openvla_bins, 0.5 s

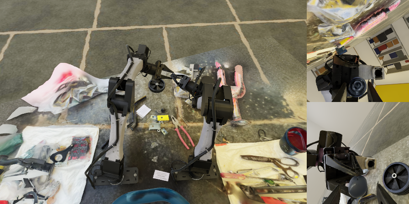R 109 -130 958, -78 -52 34, 34 11 94, 50. L 91 -142 960, 94 23 24, 24 -97 3, 28. Camera 897, 0 -54 -84

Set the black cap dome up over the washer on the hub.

128 128 129 128 128 128 140 128 128 128 128 128 128 58
